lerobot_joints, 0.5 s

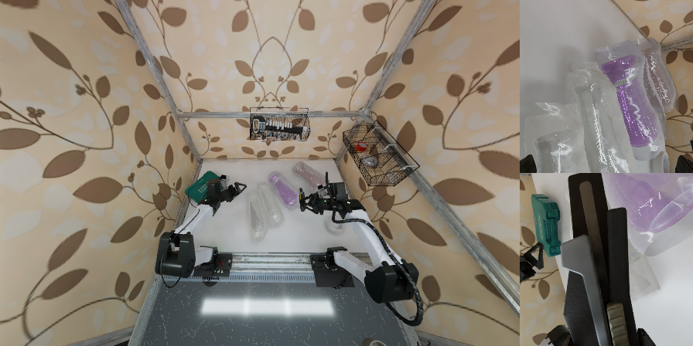R joints 5 62 50 -46 -41 42, 244 -172 200, 34 70 -63, -24 -58 -78, 40. L joints -5 74 40 -1 36 -43, 345 175 176, 60 -65 -46, -2 -59 81, 95. Camera -112 46 906, 62 2 -78, 1 -100 -2
{"right_j1.pos": 5.4, "right_j2.pos": 61.6, "right_j3.pos": 50.4, "right_j4.pos": -45.6, "right_j5.pos": -41.3, "right_j6.pos": 42.2, "right_grip.pos": 42, "left_j1.pos": -5.4, "left_j2.pos": 74.0, "left_j3.pos": 40.4, "left_j4.pos": -1.5, "left_j5.pos": 36.3, "left_j6.pos": -43.3, "left_grip.pos": 100}

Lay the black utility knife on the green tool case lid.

{"right_j1.pos": 14.5, "right_j2.pos": 64.4, "right_j3.pos": 41.5, "right_j4.pos": -8.7, "right_j5.pos": -47.5, "right_j6.pos": 67.1, "right_grip.pos": 0, "left_j1.pos": -7.7, "left_j2.pos": 77.7, "left_j3.pos": 40.5, "left_j4.pos": 14.7, "left_j5.pos": 48.1, "left_j6.pos": -60.6, "left_grip.pos": 100}
